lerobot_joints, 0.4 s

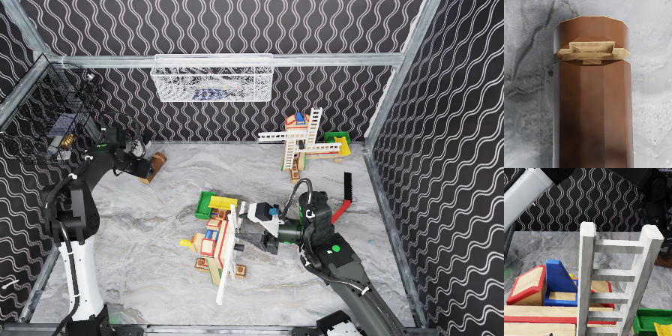R joints 22 54 43 -8 -55 -23, 210 -76 290, 20 96 -19, 98 -18 10, 46. L joints 12 135 112 -40 13 25, 565 319 61, 46 -18 -87, -36 -93 0, 66. Camera -101 -108 914, 62 1 -79, 1 -100 -1
{"right_j1.pos": 22.3, "right_j2.pos": 54.1, "right_j3.pos": 43.0, "right_j4.pos": -8.1, "right_j5.pos": -54.7, "right_j6.pos": -22.9, "right_grip.pos": 49, "left_j1.pos": 11.7, "left_j2.pos": 134.8, "left_j3.pos": 112.4, "left_j4.pos": -40.4, "left_j5.pos": 13.4, "left_j6.pos": 24.5, "left_grip.pos": 70}

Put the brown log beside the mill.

{"right_j1.pos": 22.3, "right_j2.pos": 54.1, "right_j3.pos": 43.0, "right_j4.pos": -8.1, "right_j5.pos": -54.7, "right_j6.pos": -22.9, "right_grip.pos": 50, "left_j1.pos": 11.2, "left_j2.pos": 138.6, "left_j3.pos": 114.2, "left_j4.pos": -38.3, "left_j5.pos": 13.4, "left_j6.pos": 24.2, "left_grip.pos": 70}
